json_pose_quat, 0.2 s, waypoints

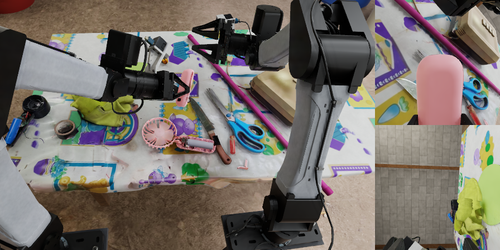R 477 -115 153, 30 95 -5, 2 -6 -100, 57. L 343 -59 98, 26 -82 -51, -56 -56 61, 40. Camera -84 0 556, 56 -11 -82, -12 -99 6
{"right": {"position": [0.477, -0.115, 0.153], "rotation": [0.680, -0.717, 0.096, -0.119], "gripper": 0.057}, "left": {"position": [0.343, -0.059, 0.098], "rotation": [0.424, 0.844, -0.203, 0.259], "gripper": 0.040}}

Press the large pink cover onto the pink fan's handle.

{"right": {"position": [0.478, -0.115, 0.153], "gripper": 0.058}, "left": {"position": [0.320, -0.056, 0.094], "rotation": [0.343, 0.850, -0.309, 0.253], "gripper": 0.034}}
